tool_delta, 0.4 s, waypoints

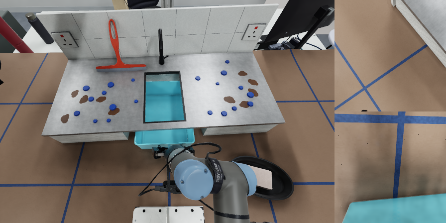R 6 623 179, -15 86 49, -99 -15 -4, 87. L -662 446 399, -7 100 6, 80 9 -59, 87. Camera 700, -1 87 49, 100 1 0

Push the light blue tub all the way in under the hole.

R469500518500484499499 L531518494502500522500
